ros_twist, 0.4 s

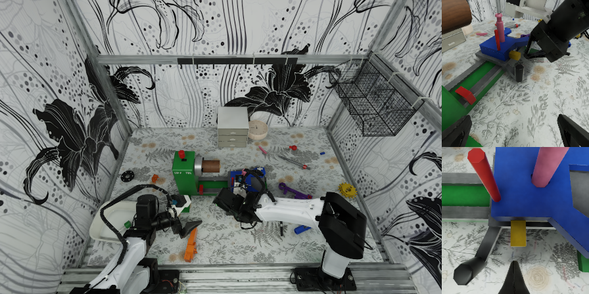R 260 -13 76, 59 0 -81, -2 -100 -1, 0. L 210 162 108, 43 -83 -37, -89 -46 0, 95. Camera -125 60 884, 64 -1 -77, -1 -100 0

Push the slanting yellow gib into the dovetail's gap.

right_twist: {linear: {x: 0.015, y: 0.002, z: -0.018}, angular: {x: 0.00, y: 0.01, z: 0.02}}
right_gripper: {position: 0.000}
left_twist: {linear: {x: 0.000, y: 0.000, z: 0.000}, angular: {x: 0.00, y: 0.00, z: 0.00}}
left_gripper: {position: 0.095}
